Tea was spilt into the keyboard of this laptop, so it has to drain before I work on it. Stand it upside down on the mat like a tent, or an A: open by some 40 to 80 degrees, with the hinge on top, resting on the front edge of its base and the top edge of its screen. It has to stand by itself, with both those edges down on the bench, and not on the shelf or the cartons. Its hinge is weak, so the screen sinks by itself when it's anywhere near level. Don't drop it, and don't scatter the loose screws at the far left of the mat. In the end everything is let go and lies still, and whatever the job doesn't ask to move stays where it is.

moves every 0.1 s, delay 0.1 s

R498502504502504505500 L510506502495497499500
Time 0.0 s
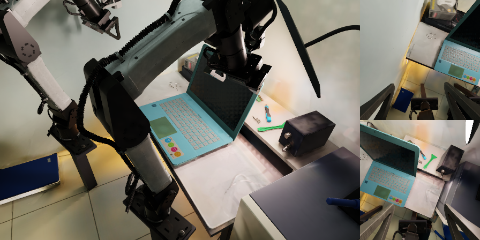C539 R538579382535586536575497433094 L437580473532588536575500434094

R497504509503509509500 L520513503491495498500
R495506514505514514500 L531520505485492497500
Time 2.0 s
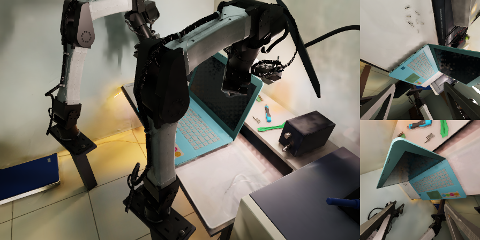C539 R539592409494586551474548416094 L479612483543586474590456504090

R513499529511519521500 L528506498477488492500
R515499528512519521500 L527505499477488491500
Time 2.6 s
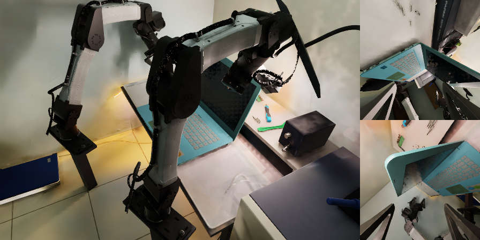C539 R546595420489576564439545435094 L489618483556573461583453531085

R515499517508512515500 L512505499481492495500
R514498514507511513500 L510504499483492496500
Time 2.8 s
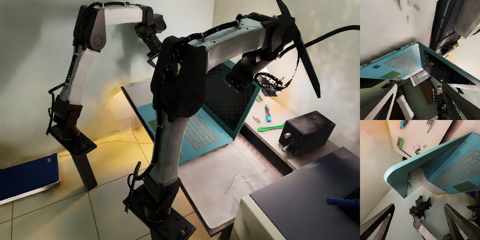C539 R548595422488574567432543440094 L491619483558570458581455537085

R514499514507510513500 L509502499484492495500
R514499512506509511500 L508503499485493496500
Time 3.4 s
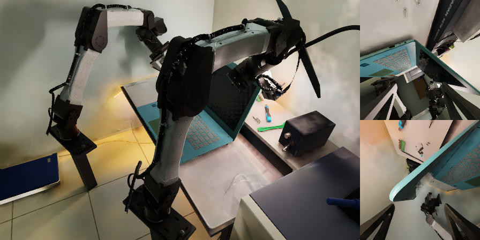C539 R552596426489569571421537451094 L493620484564563456576456547085

R511500508505505508500 L504506498487496498500
R510499507504504507500 L503506497488496498500
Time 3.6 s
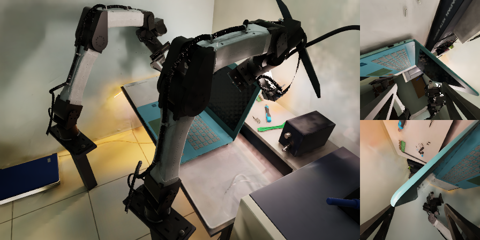C539 R553597426489568572419535454094 L494621484565562455576457549085

R507497506504503505500 L502505497489497498500
R504496505504501504500 L501503498491498498500
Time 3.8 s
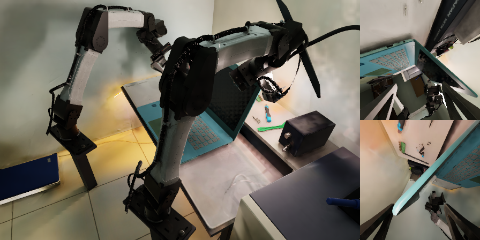C539 R554597427488568573417533455094 L494621484565560454575458551085

R503494504504501502500 L501501498492498498500
R503495503503500502500 L500501498492498498500
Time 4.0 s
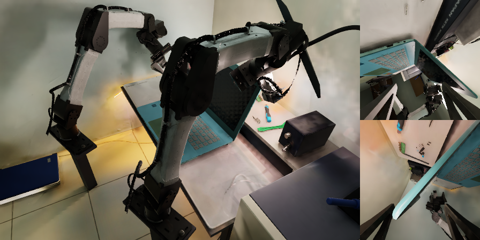C539 R554597427489567573417533456094 L494621484566560454575458551085

R502496502503500502500 L500502498492498499500
R502496502 L499503498493499499500
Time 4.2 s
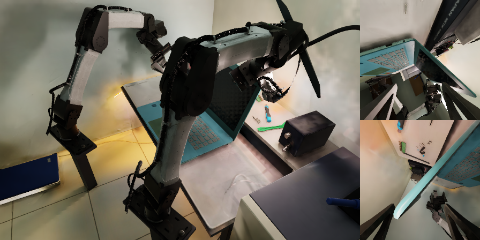C539 R554597427488567574416533457094 L494621484567558453574458553085

R502497502 L499503498495499500500
R502497502 L499501497497500500500
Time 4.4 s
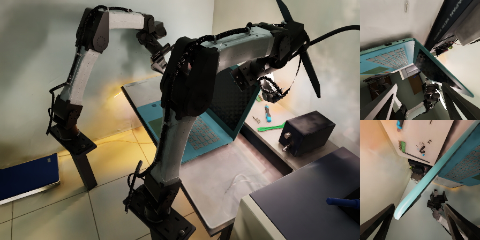C539 R555597428488566574416533457094 L494622484567556452573459555085

R501498501 L499499497
L499499498
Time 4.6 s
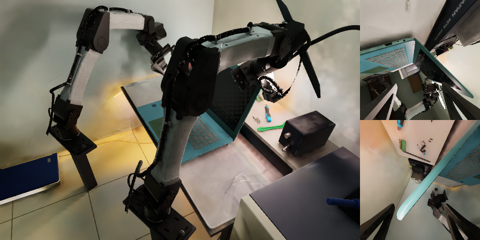C539 R555596428487565575416533457094 L494622484568556452573459555085

L499500498
hold
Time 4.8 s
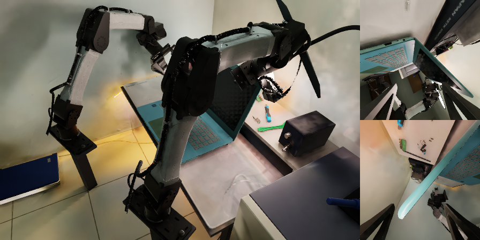C539 R555596428487565575416533457094 L494622484568556452573460555085

hold
R502507495500499501500
R505513491500498503500 L499499498
R507522486500497504500
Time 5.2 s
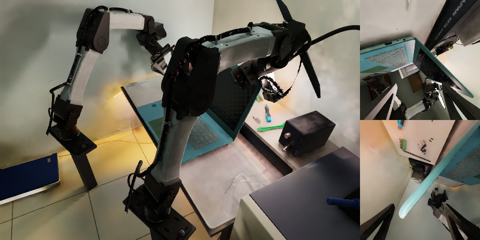C539 R556596427487564576415533458094 L494622483567556451573460556085

R507530483500496506500
R503532483500495507494 L500498499
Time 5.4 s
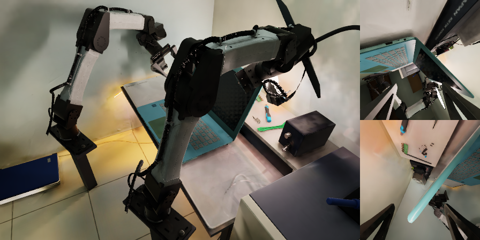C539 R559599425487564576415532458094 L494622483567556451573460556085

R499532484499494507494 L500498499
R490523486499495506482 L501497499
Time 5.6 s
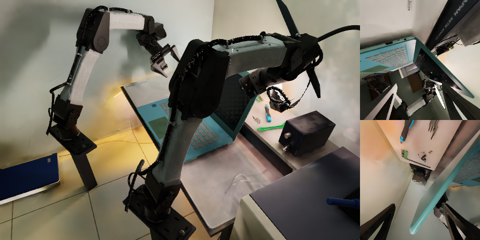C539 R562603422485563576415531458089 L494622483567556451573461556085

R481514487499495505485 L501496499
R470507486498496504476 L501496499
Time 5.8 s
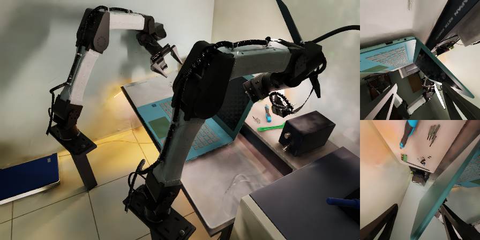C539 R562606421482563576415529457074 L494622483567556451573461556085

R464500483499497503484 L500496499
R458493479500497501479 L500495500
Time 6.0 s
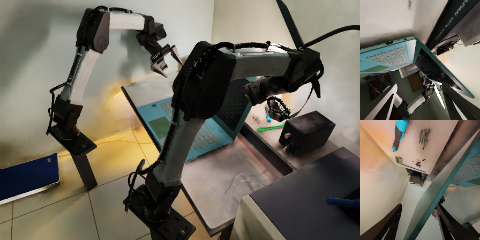C539 R558609419480563575414525456059 L494622483567556451573461556085

R455488477501497499486 L501495499
R451494473500498498483 L501495499
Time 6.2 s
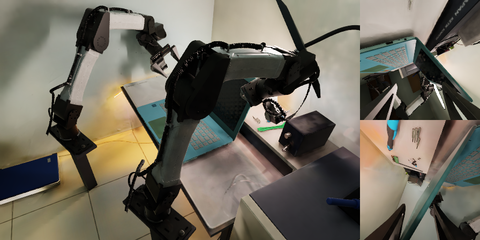C539 R554606417482562576415529456046 L494622483567556451573461556085

R450501472499498498490 L500495500
R452509472498499497491 L502496495501502500500
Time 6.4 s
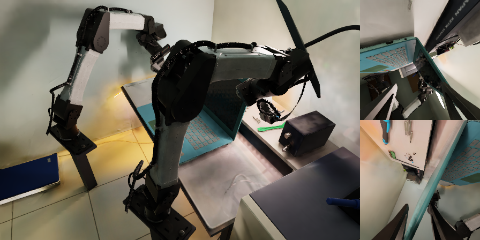C539 R548604414483561578416533456037 L494622483567556451573461556085

R455516473497499496495 L505496490502504499500
R460521475497500496495 L508498482502507499493
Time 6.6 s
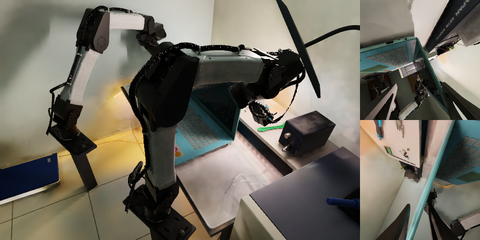C539 R542604410485559579417536457033 L494622483567556450573462556085

R464524476496500496500 L512500475502509498492
R470524480495501496500 L513501471503511498484
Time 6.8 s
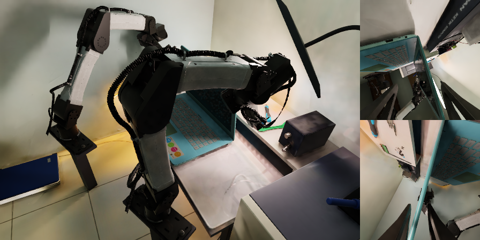C539 R537606407486559579418537457031 L496622479565556448575462553078

R475522483495501496500 L512502471503512498487
R480518486495501495500 L510500476503510497477
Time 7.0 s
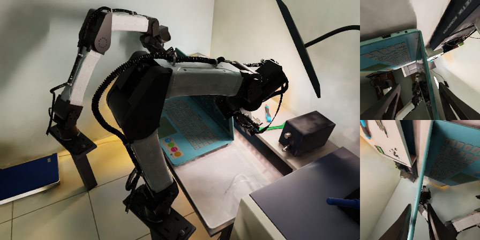C539 R534609405487560579418539458031 L498623474562556445578462549066

R483516488495501496500 L508501481503509497483
R487513490495500497493 L505501489502506498474
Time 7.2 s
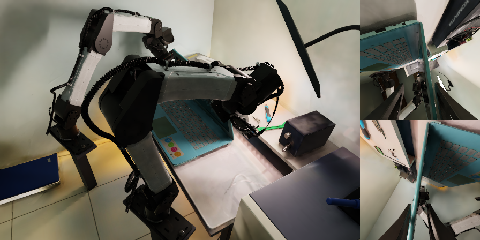C539 R532610404489560579419540458030 L500623471560556442580461545050

R489511493496500499493 L502500494502504498482
R490511494496500499500 L501500497501503499490
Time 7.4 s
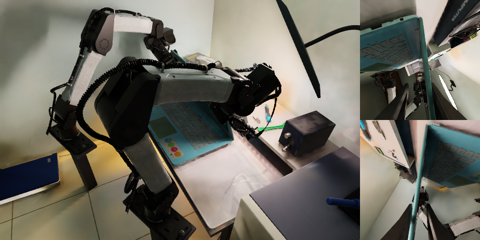C539 R532610403490560579419541458024 L500623470559555442580460544033

R490510494496500499500 L501501497
R491507495496500499500 L501500497
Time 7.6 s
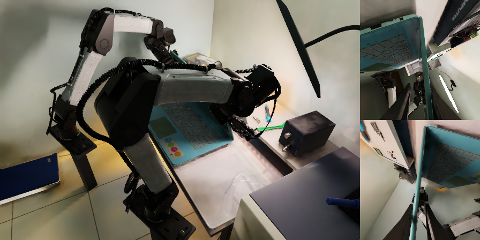C539 R531611403489561579418540458024 L500623470559555442580460544032

R491506495497499499500 L501500498
R492505496497499499488 L502500498501502499482
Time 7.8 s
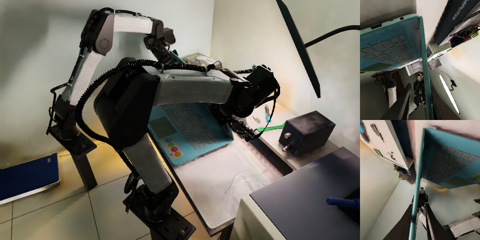C539 R531611402490562578419540458024 L500623470559555441581460543032

R493505497498499500488 L502500499501501499482
R495503498498499500494 L502501500501501499490
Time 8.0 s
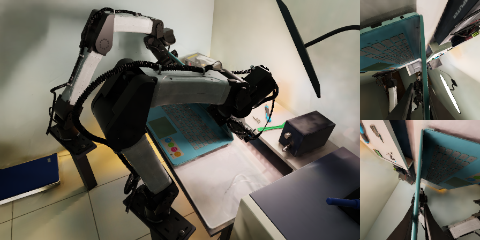C539 R530612402490563577419540458012 L500623470559555441581459542015

R497502499 L502502500
R498501499 L502502500
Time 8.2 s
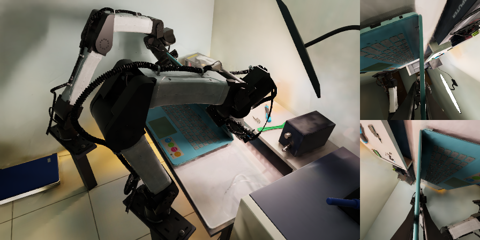C539 R530612402491563577419540457012 L500623470559555441581459542014

R498501499 L502501500
R498500499500500501487 L501502500500500500486
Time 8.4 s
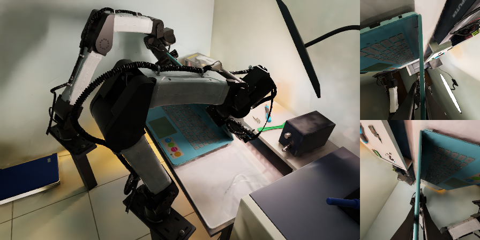C539 R530612402491563577419541457012 L500623470559555441581459542014

R499500500500500501487 L501502500500500500486
R499500500500500501495 L500502500500499501495
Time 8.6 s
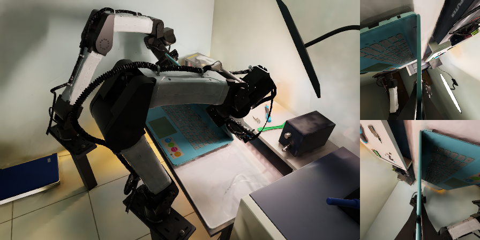C539 R530612402491563577419540457006 L500622470559555441581458542006

R500500500500500501495 L500502500500499501495
R500500500500500500495 L500502500500500501495
L500502500
L500502500
R500492500 L500494500
R500484500 L500486500
R495470499502500496495 L497473499501499497495
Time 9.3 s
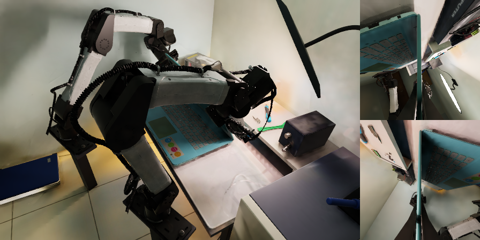C539 R530612402490564577419540457006 L500622470559555441581458541006

R491456498504499492495 L493460498503499493495
R488441496506499487495 L490445496505499488495
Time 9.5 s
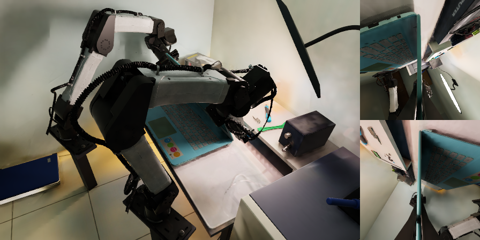C539 R529611401491565576418539457006 L500622469558555440581459541006

R487428494509499484495 L489430495507499484495
R488420493512498481495 L490418494510498481495
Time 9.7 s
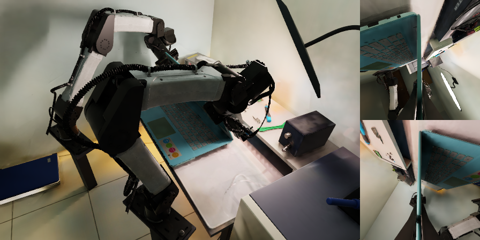C539 R527606399494566575419540458006 L499618467559553439581457541006

R491434498512497484495 L494429497510498483495
R494433498513496482495 L497428497510498482495
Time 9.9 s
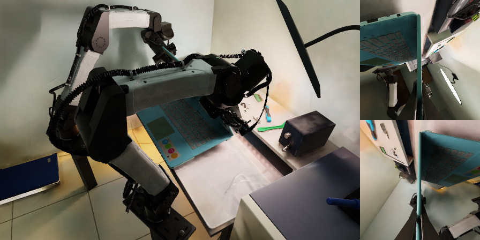C539 R524599397497565576420544459006 L497610466560552440579454540006

R497431495514497479495 L501427497511498479495
R497421491515497475495 L504417494512499475495
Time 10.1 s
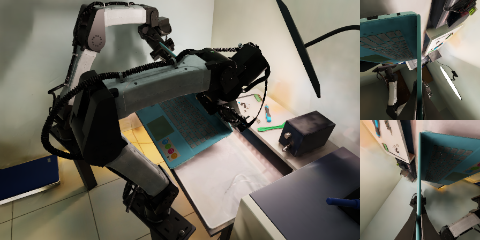C539 R524596396497565576421545459006 L497608465561552440579453540006

R497427494515496476495 L505422496512499475495
R498425492517496473495 L506418495514499473495
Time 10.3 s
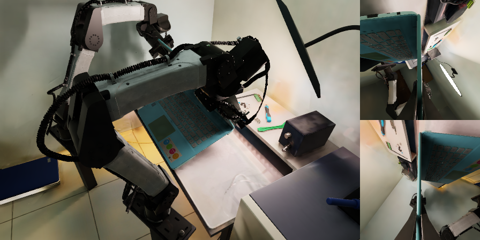C539 R523590394501564577422549460006 L496602463563550441577449538006

R499425492518495472495 L507417495515499472495
R500433496517495474495 L507425498514498474495
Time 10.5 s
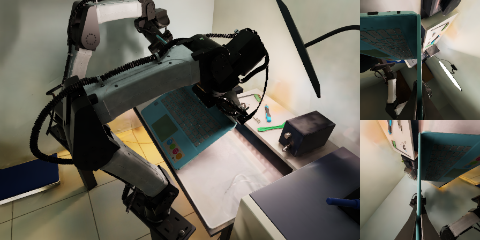C539 R522587391504563578424552462006 L497598461564549441576446537006

R499430495518495471495 L507422498515498470495
R497428495519495468495 L506420497516499468495
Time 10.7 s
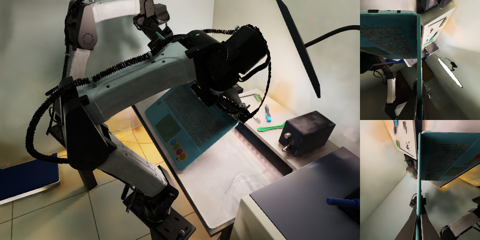C539 R522583390507561579426556463006 L497594459566548442573442536006

R497434497517494471495 L505427499514499470495
R496435498517494470495 L504429500514499470495
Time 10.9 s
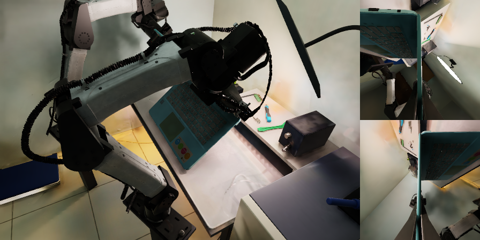C539 R522580388510558581429561465006 L498590458568546443570438534006

R495437499517494470495 L503431500514499470495
R495443501516493473495 L502437502513499472495
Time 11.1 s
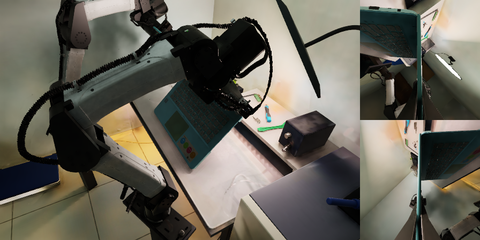C539 R522578387513557581431564466006 L498588457570545444568434533006

R496445504515493475495 L503440503512499474495
R497448506514493477495 L503443506511499476495
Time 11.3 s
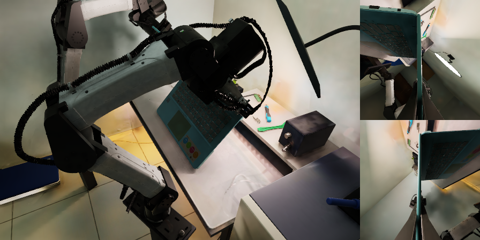C539 R521577386514556582432566467006 L498586456571543444566432532006

R497449507514493477495 L503445506511499477495
R497449507514493478495 L503445506511499477495
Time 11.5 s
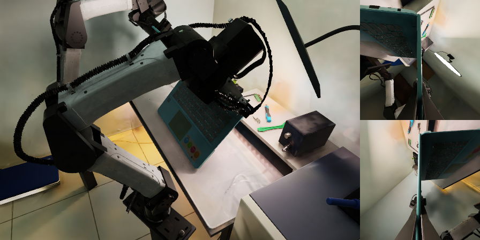C539 R521577386514556582432566467006 L498586456571543444566432532006

R498449507514493478495 L503445507511499477495
R497451507514493478495 L503447506511499478495
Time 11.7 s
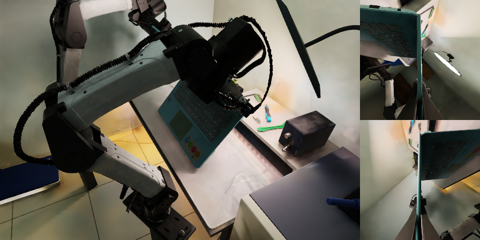C539 R521575385516554582434568468006 L498584456572542445564430531006

R498458508512493481495 L502453507510499481495
R499468509511493485495 L502464508508499484495
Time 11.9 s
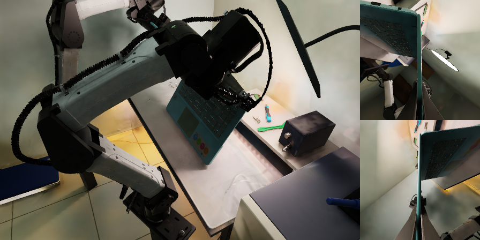C539 R520570385520550584440574470006 L498578456575538447559425529006

R502478509508494489495 L504476508506499489495
R503485509507495492495 L505485508504500492495
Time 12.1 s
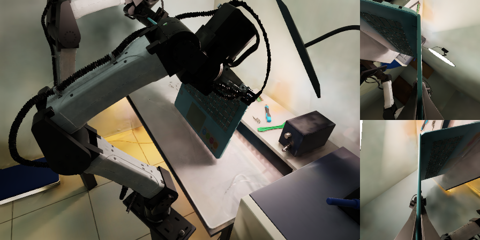C539 R521567385521547586443577471006 L497575456577536448556422528006

R502488508506495494495 L505490506503500494495
R501490507505495495495 L504491506503500495495
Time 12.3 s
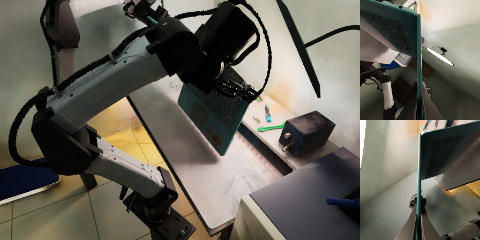C539 R521567386521547586444578472006 L498574456578536448555421527006

R501490507505495495495 L503492505502500495495
R501491506505495496495 L503493505502500495495
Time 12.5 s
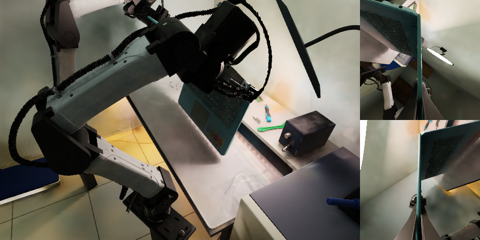C539 R521567386521546586444578472006 L498574456578536448554421527006

R500491506505496496495 L503493505502500495495
R500491506504496496495 L502494505502500496495
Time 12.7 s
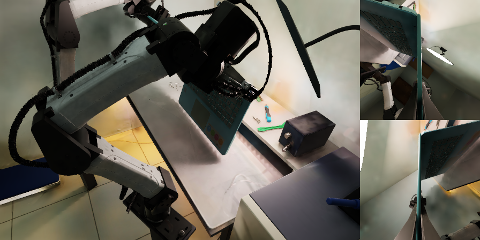C539 R521566386522546586445579472006 L498574456578535449553420527006

R499493506504496497495 L502495504502500497495
R499494505504496497495 L501496504502500497495
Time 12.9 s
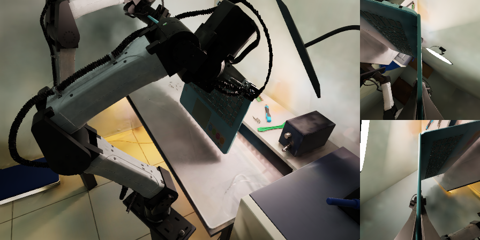C539 R521566386522545586445579472006 L498573457578535449553420527006

R499494505504496497495 L501496504502500497495
R499494505503496498495 L501496504
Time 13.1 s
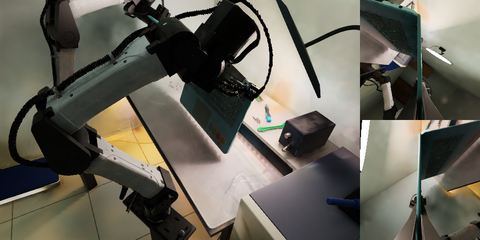C539 R521566386522545587446580472006 L499573457579534449552419526006

R499495504503496498495 L500498503
R499497504502497499495 L500499502
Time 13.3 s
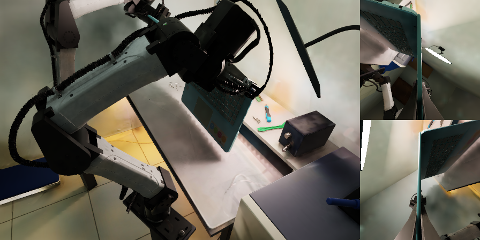C539 R521565386521544587447581473006 L499572457579533449551418526006

R499498503
R499499502
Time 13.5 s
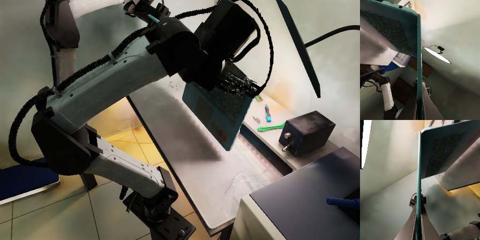C539 R521565387521543588448581473006 L499572457580533449550418526006

L500502500
L500502500
